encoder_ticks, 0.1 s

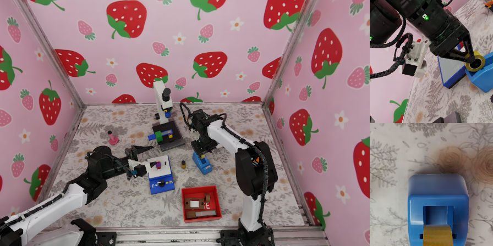R joints 25 107 85 -61 0 -3, 343 -149 93, 12 6 -99, 45 -89 0, 17. L joints -30 62 29 19 32 59, 252 60 220, 46 -87 -18, -61 -16 -78, 62. Camera -141 -67 884, 64 -1 -77, -2 -100 -1
2330,3264,3015,1360,2046,2016,17,1710,2750,2380,2268,2409,2721,62

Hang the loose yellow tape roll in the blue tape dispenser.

2332,3261,3005,1368,2047,2011,3,1710,2750,2380,2268,2409,2721,62
